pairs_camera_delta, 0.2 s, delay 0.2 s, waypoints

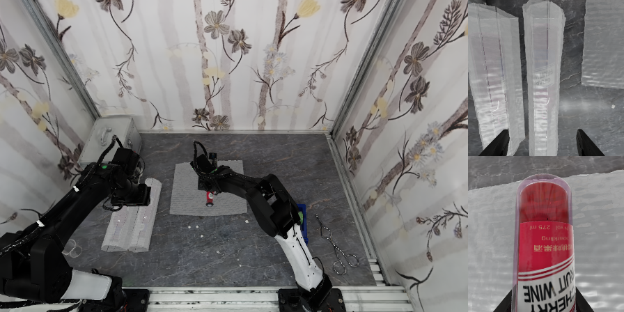R -99 113 1017, -14 14 98, 99 6 13, 49. L -332 157 835, -1 46 89, 100 -1 2, 68. Camera 883, 1 -63 -77

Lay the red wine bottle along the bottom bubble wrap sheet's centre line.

R: position x=-5 y=-4 z=-1 rotation rx=+0.2 ry=-0.9 rz=+0.4 grip=-13 | L: position x=+1 y=+0 z=+0 rotation rx=+0.2 ry=+0.4 rz=+0.0 grip=-1
